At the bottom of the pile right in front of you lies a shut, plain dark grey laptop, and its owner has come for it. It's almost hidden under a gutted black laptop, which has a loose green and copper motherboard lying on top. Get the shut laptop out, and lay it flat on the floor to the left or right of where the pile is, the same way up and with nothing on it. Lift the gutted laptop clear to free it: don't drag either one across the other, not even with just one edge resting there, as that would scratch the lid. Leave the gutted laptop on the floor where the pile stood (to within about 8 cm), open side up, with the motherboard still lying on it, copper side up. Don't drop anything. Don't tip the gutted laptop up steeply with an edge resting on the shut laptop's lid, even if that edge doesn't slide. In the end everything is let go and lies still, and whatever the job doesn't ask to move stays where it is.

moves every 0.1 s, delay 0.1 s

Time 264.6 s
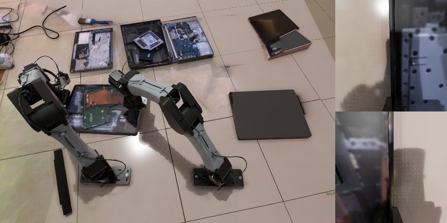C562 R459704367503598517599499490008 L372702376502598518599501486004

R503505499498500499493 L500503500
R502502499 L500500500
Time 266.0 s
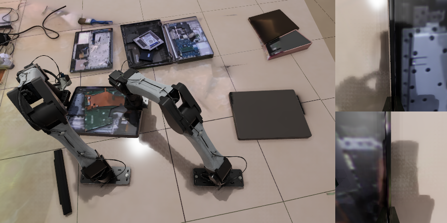C562 R461702364508599511599493490005 L374701374507599511599495485004

R492479510505500505495 L492476509506498506496
R494482508504500504495 L494481507505498505496
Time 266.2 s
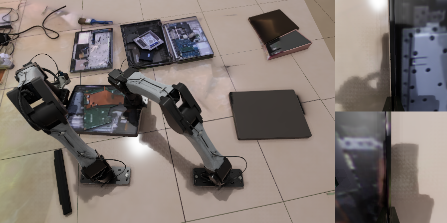C562 R460700366507599513599494491005 L373699375506599513599496485004

R496487504503500504495 L495486504503498504496
R497491501502500503495 L498492502501499503496
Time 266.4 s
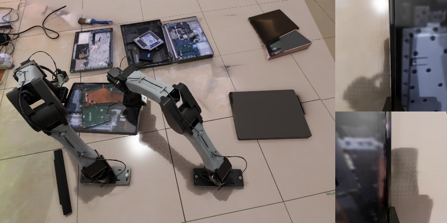C562 R460699367506599515599495491005 L372696376503599515599499486004

R499493500 L499496501
R500493499 L500497501
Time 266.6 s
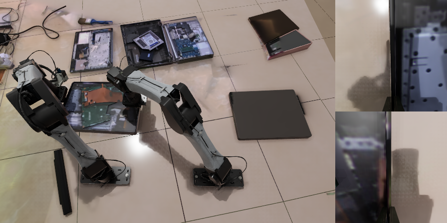C562 R459699367506599515599495491005 L372696376503599515599499486004

R500493499 L500498501
R500494499
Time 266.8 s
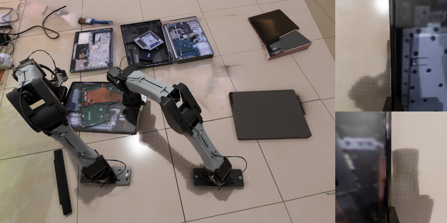C562 R459699367506599515600496491005 L372695376502599515599500486004

R500495499
R500496499
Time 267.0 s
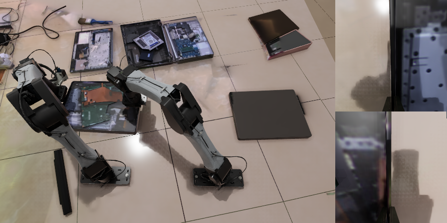C562 R459698367505599516600496491005 L372695376501599516599501486004

R500497498 L500502499
R500498498 L500503499
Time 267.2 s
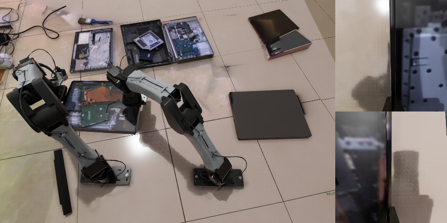C562 R460698367505599516600496491005 L372695376501599516599501486004

L500503499
L500503498
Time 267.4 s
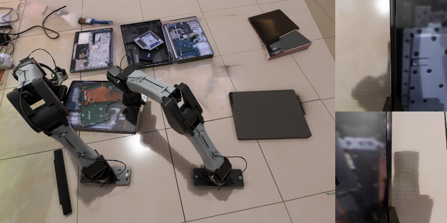C562 R460697367505599516600497491005 L372695376501599516599501486004

L500502498
L499502498
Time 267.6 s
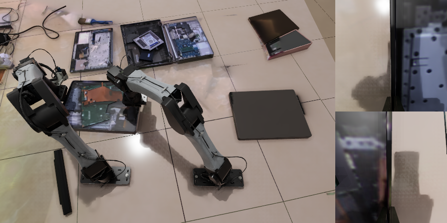C562 R460697367505599516600497491005 L372695376501599516599501486004

R501501500 L501502499
R503501500 L503502499
R512501499 L512502499
R522501500 L522503498
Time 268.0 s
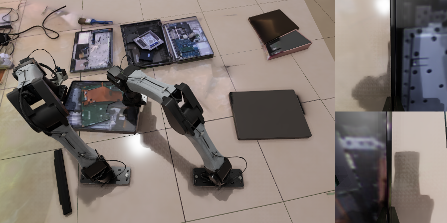C562 R460697367503599516600498491004 L372694376501599516599501486004

R540500500 L541503497
R553500501 L553503496
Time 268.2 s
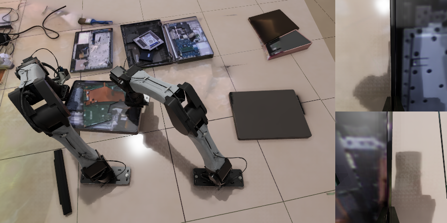C562 R465697366503599516600498490004 L378694376501599516599501485004

R565500501 L565503496
R570501502 L570504496
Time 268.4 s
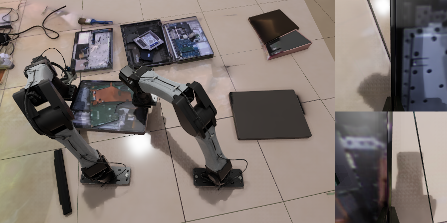C562 R476696365503599517599499490004 L388693376501599516599501484004

R572503501498498498496 L572506495499497499496
R571505501498498498496 L571507493498497499496
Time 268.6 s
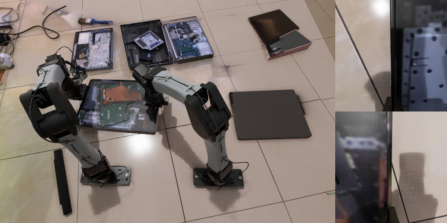C562 R488695365503598518599499489004 L401693377502598518599501484004

R571507500497497499496 L571508492498497500496
R570508499497497499496 L570509492497496500496
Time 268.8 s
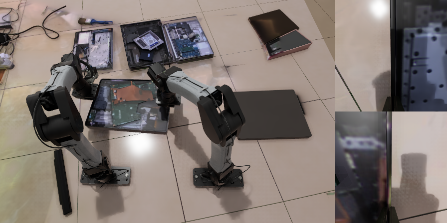C562 R501694365503598518599499488004 L414692376502598518599501484004

R570508499497497499496 L570510492497496500496
R569509499497497499496 L569510492497496500496
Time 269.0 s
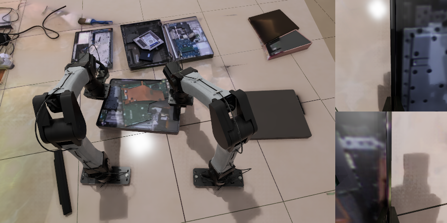C562 R511694364503598518599499488004 L423692376502598518599501483004

R568510500497496499496 L568511491497496501496
R568511500496496499496 L567512490497495501496
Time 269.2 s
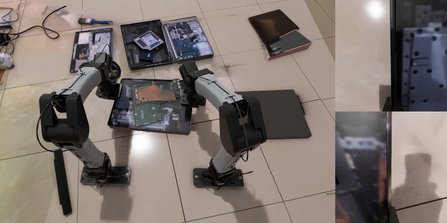C562 R526694363504598518599499487004 L439692375503598519598501483004

R565514500496496500496 L564516491497495501496
R562518500496496500496 L562520494497496502496
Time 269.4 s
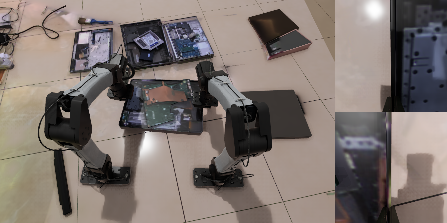C562 R535694363504598518599499488004 L448692374502598519599501484004

R551524499496497501496 L552527497496497502496
R542527498496497501496 L543531498496498502496
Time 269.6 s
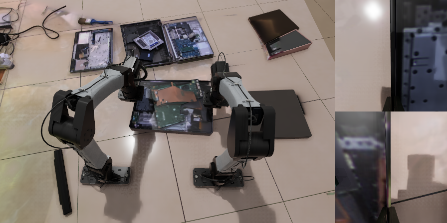C562 R546695363504598519599498489004 L458693373502598520599501485004

R525527499496497501496 L527530498496498502496
R513527500495497502496 L515528498496498502496
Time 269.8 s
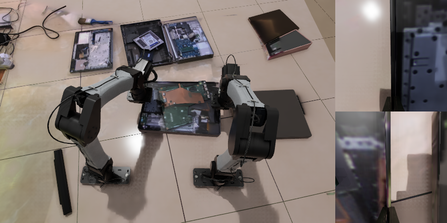C562 R555697362505598520599497488004 L467697372503598520599500485004

R503526499494497503496 L504525498496498503496
R498527498493498503496 L500523498496498503496
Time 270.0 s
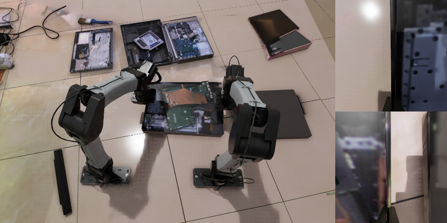C562 R556698363506597522599496489004 L469698373503598520599500486004

R496527496492498504496 L498522497495499503496
R496526495492499504496 L498521496495499503496
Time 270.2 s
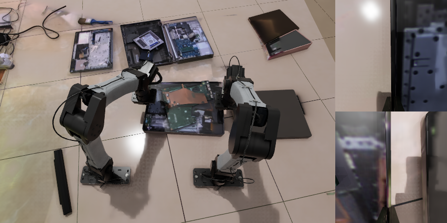C562 R556699364506597522599496490004 L469699373503598520599500486004

R496524494492499504496 L498519496496500503496
R496524494491499504496 L498519496495500503496
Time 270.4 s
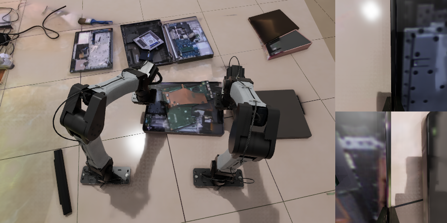C562 R556699364506597523599497490004 L469699373503598520599500486004

R496523494491499504496 L498519496495500503496
R496523494491499504496 L498519496495500503496
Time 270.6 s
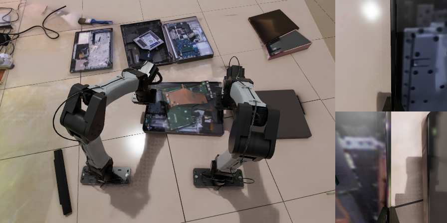C562 R557699364505597522599497490004 L469699373502598520599500486004

R496519495492499503496 L498517496496500502496
R495513496494499502496 L497513495496499502496
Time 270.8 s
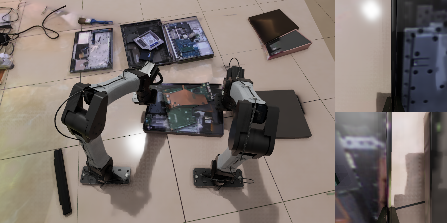C562 R557701363504598520599498490004 L469701373502598519599501486004

R496507496496499502525 L496509494496499502525
R496504496497499502525 L496506494497499502525
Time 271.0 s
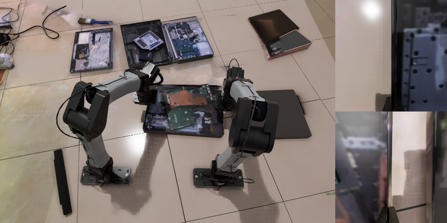C562 R557703363503598518599498490012 L469702373501598518599501485012

R497492497497500501516 L496494495498499501517
R499482496 L496484496
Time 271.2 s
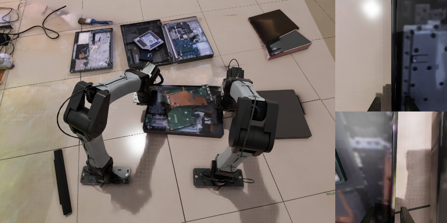C562 R556703363501599517600501490028 L469702372501599517599502485028

R501462499 L498461499
R502446500 L500440504
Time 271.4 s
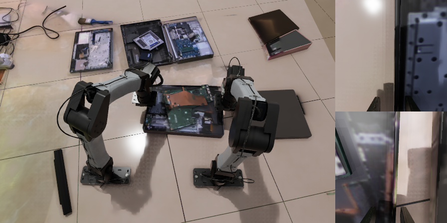C562 R555700362500599515600501490028 L468701371499599513599503485028

R502441503 L502432508505499497500
R502444503502500498500 L502433508506499497500
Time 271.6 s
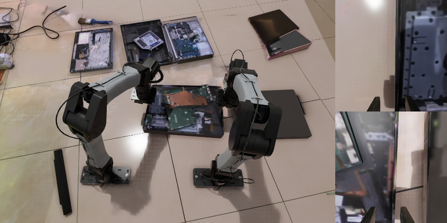C562 R555687363500599515600501490028 L468689371498599512599504485028

R502464501 L501453506505499497500
R502480499 L500471504504499498500
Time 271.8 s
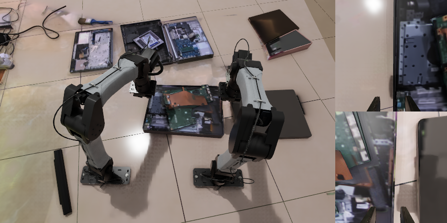C562 R555679364500598517600501490028 L469680372499599514599503485028

R502494497 L498484501
R502499496498500498500 L498489500
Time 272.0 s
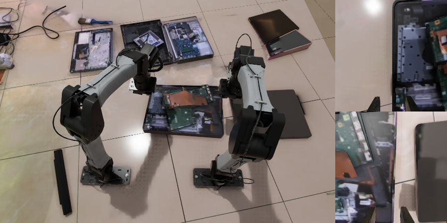C562 R555677364500598518600501490028 L469679372500599515599503485028

R502500496498500498500 L498491500
R502501496498500498500 L498492500
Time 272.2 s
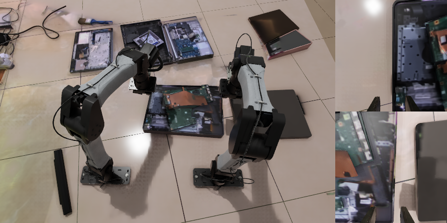C562 R555677364500598518600501490028 L469679372500599515599503485028

R502500496498500498500 L498492500
R502501496498500498500 L498492500
R502500497498500498500 L498492500
R502500498 L498493500
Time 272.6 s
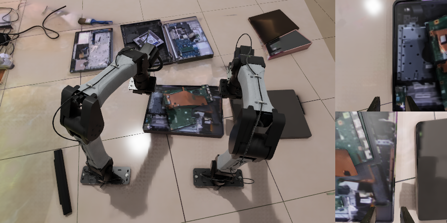C562 R555677363500599517600502490028 L469678372500599515599502485028

R502500499 L498495500
L498499500
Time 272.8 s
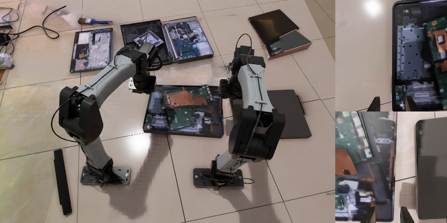C562 R555677363501599516600501490028 L469676372501599516599502485028

hold
hold
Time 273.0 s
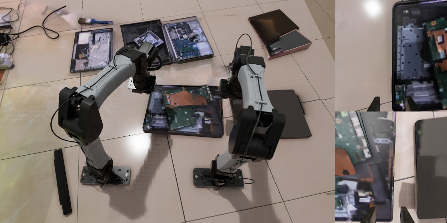C562 R556677363501599516600500490028 L469676372501599516599502485028

hold
hold
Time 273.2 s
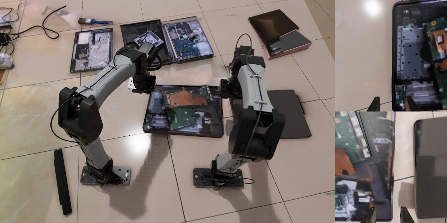C562 R556677363502599516600500490028 L469676372501599516599502485028

hold
hold
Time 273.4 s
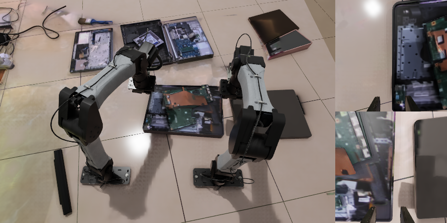C562 R556677363502599516600500490028 L469676372501599516599502485028

hold
hold
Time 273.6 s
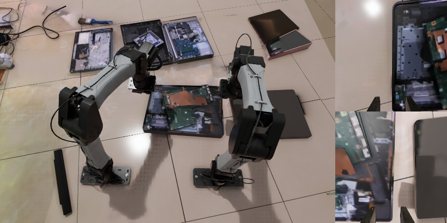C562 R556677363502599516600500490028 L469676372501599516599502485029

hold
hold
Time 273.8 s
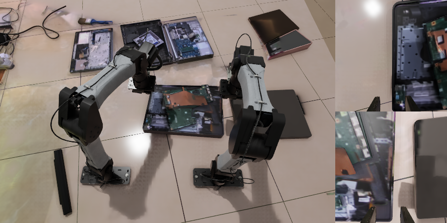C562 R556677363502599516600500490028 L469676372501599516599502485029

hold
hold
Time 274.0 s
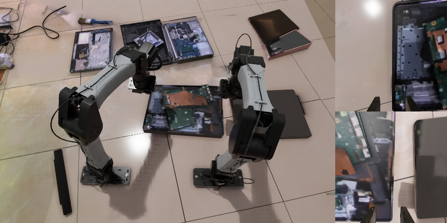C562 R556677363502599516600500490028 L469676372501599516599502485029

hold
hold
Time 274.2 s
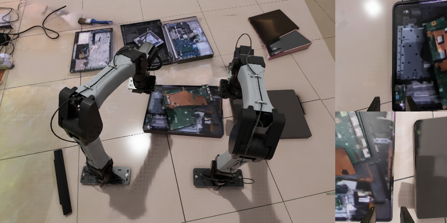C562 R556677363502599516600500490028 L469676372501599516599502485029

done
